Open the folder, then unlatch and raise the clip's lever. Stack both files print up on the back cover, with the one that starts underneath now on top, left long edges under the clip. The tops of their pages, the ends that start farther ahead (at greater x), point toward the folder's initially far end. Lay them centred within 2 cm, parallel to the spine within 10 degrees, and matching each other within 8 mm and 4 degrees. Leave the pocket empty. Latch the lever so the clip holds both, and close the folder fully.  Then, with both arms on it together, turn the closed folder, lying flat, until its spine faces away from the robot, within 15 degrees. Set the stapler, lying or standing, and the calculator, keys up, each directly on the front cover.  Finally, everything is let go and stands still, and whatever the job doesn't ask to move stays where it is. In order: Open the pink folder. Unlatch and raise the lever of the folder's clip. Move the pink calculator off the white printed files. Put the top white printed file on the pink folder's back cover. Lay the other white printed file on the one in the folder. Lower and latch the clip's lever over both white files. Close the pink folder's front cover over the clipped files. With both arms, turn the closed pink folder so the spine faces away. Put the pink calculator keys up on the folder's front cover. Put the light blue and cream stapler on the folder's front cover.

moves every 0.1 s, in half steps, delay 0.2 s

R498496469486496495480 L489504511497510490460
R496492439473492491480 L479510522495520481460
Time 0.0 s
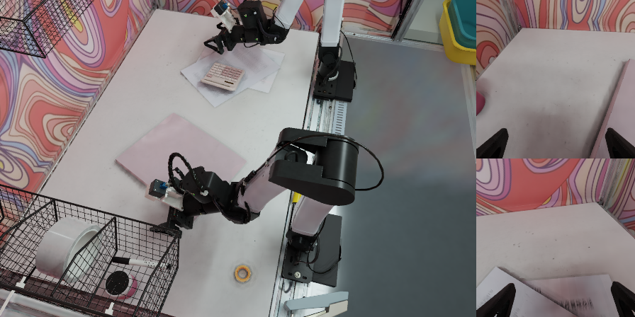C559 R473679487414533539541499591096 L445685324411545503506504600096

R497486441473492493489 L476506525495522483460
R490474432468492496500 L470504527493526481460
R493480427462492491500 L473516530491530475460
R493486436467494492500 L478516525492524477471
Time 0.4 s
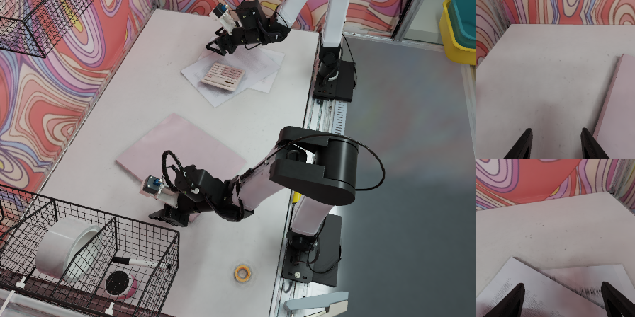C559 R473680480415540533538505592077 L443685326414550509514505599038

R493484427462492491500 L476514527493528475487
R495486421458492491500 L477516529493530473500
R496486433464492491500 L478514525494526477500
R496482424462492491500 L479514529491528475500
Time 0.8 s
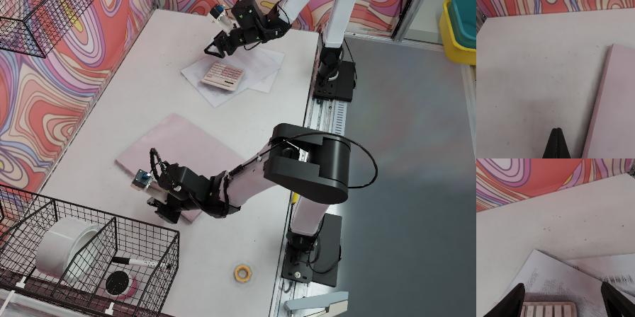C559 R473679470416549524536517592077 L439687330422560518527506596000

R495482419458492491500 L481520530490532472500
R495482429465492493500 L483514523494526477500
R494480423461490494500 L481514524493528475500
R497482418459490492500 L486518525492530471500
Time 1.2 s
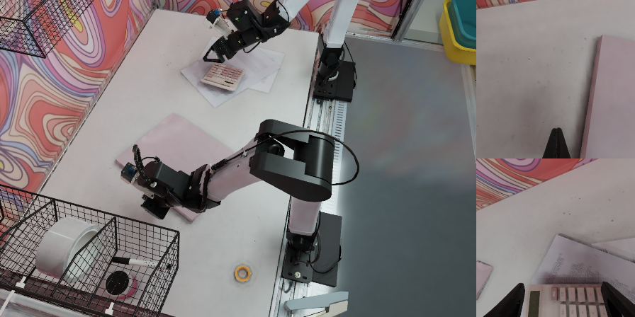C559 R472679459419557511534530589077 L434688335432569525540505592000

R495480429465492495500 L485514523494526477500
R493482419461490494500 L485514523493528475500
R494488415458490491500 L488518526492530471500
R493490427465492493500 L487514520493526475500
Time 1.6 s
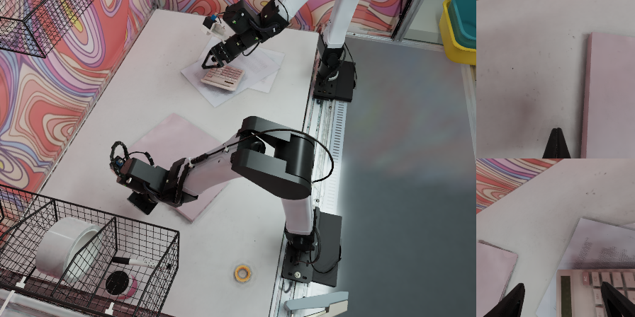C559 R472679449421562498532542585077 L430690339444577531552504586000

R493496419462490490500 L499510513497518482500
R496504414459490486500 L516510504499510488500
R495500427466490488500 L513506501500506492500
R493500419462488490500 L504502499501504496500
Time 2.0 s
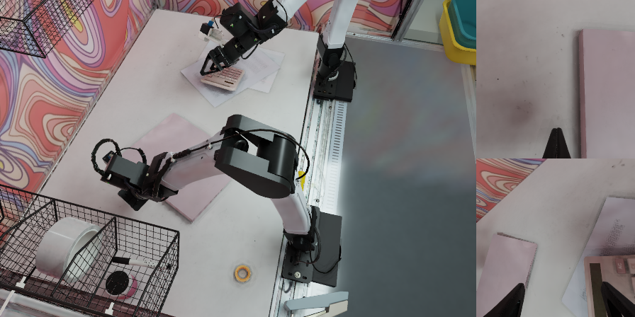C559 R471679438424564485531555578077 L428691342454582534560501580000

R493500413458488491500
R492498423465490493500
R490496416461488494500 L496498499
R484490409457488495500 L496498501
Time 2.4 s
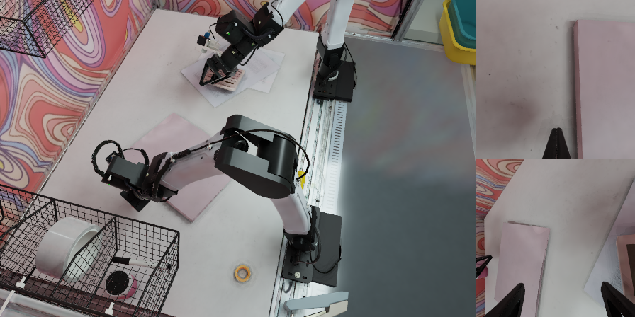C559 R471681429429566474532563570077 L429692342457584534562500578000

R481484420462490498500
R484488417462490498500
R485484421462490498500
R485486419462490498500
